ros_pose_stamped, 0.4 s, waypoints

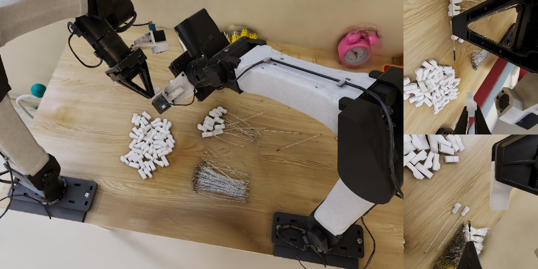R 286 48 126, 34 49 -81, 46 66 59, 0. L 222 110 150, -39 -64 -66, -33 -57 75, 9. Camera -102 -63 704, 40 6 -91, 16 -99 0
right_pose: {position: {x: 0.2861, y: 0.0478, z: 0.1256}, orientation: {x: 0.285, y: 0.906, z: 0.298, w: 0.092}}
right_gripper: {position: 0.0002}
left_pose: {position: {x: 0.2221, y: 0.1097, z: 0.1500}, orientation: {x: 0.879, y: -0.241, z: -0.116, w: 0.395}}
left_gripper: {position: 0.0088}

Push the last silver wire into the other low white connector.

right_pose: {position: {x: 0.2789, y: 0.0637, z: 0.1517}, orientation: {x: 0.257, y: 0.901, z: 0.337, w: 0.096}}
right_gripper: {position: 0.0000}
left_gripper: {position: 0.0000}
